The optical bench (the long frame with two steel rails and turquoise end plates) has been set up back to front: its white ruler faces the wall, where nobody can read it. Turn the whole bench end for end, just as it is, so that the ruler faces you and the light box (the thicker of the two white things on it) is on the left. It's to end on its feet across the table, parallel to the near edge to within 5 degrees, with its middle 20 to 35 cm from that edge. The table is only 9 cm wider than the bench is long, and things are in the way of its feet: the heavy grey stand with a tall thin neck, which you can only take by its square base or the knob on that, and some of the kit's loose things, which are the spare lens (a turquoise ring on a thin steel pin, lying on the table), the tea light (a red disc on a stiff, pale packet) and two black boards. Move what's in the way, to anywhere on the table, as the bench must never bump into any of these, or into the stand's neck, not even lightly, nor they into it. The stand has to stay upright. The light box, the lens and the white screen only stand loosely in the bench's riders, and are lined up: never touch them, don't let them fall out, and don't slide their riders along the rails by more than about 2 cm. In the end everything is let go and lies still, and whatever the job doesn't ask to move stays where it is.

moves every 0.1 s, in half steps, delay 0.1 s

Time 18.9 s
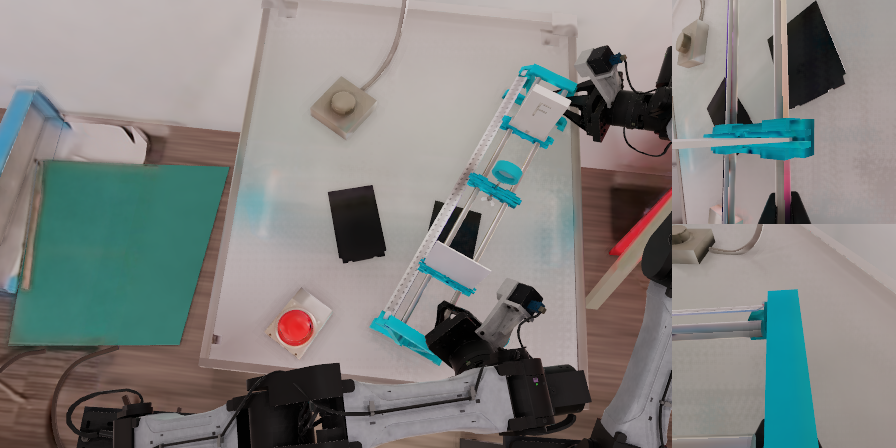C571 R591713380424548543551504586017 L539706288485565574567562459008

R488528469485492508540 L498496498506498499534
R488528469483492508529 L500494498506498499525
R489530471483494508506 L502494500506496497500
R486532469481494508500 L504494502505496495500
R486536467481494508500 L504494504507496493500
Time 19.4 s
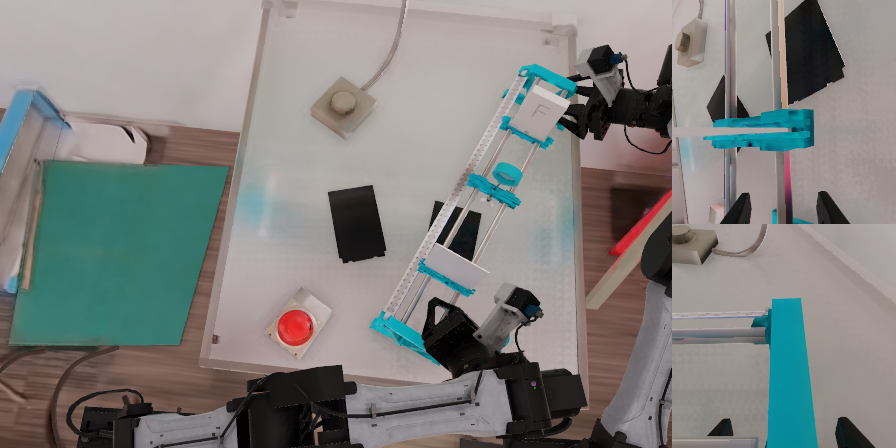C571 R591712381423548543549502587061 L538707287484565574564564458041

R486536469481494508500 L507492505507496493500
R486536469481496508500 L507492505507496493500
R487532471481496508500 L507492505507496493500
R489522475485498506500 L507494505507496493500
R491514479487498506500 L505496505507496495500
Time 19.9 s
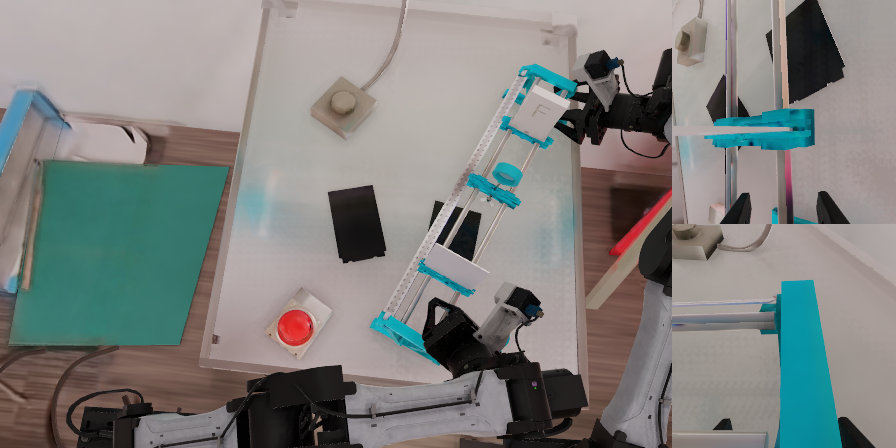C571 R590715379421548539548506588061 L538706287484565574566563459041

R494508487490500503500 L502498504506498497500
R497506490492500503500
R499506494 L500504502
R500504498 L500506502
L500506500
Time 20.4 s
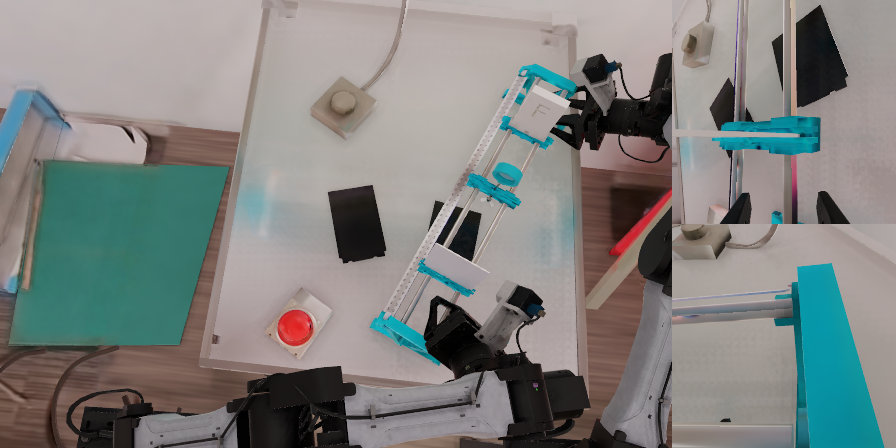C571 R589716377420548537547511587061 L539705288485564576568562461041

L500506500
L500506500
L500506500
L500504500
hold
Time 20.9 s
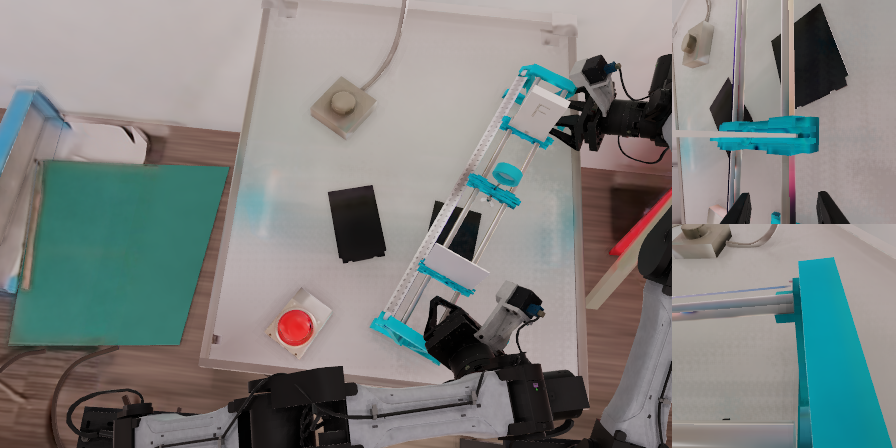C571 R589716377420548537547511587061 L539706288484563576567563461041

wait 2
R520490496498502496500 L504484483496500498500
R537484490493506495500 L508468469492500497500
R548480480485510492500 L505456459483500494500
R563482470476516487500 L497456456475498493500
R568478460468522482500 L475462461465498494500
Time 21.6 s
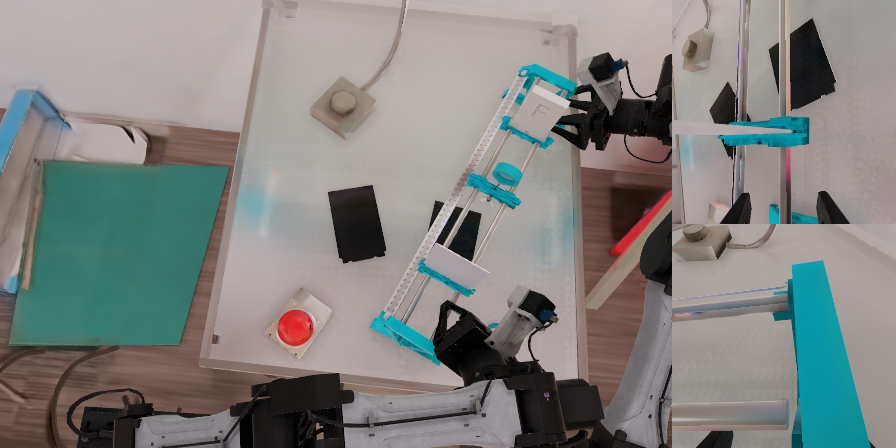C571 R593715375422550537550516585061 L542701284488566574569559458041

R565468452461524478500 L466456466457496491500
R559440437455532475500 L453434473450496482500
R556412425450536472500 L444418482443496477500
R539384407444544470500 L418408506439496475500
R526372398442550471500 L403406517434498471500
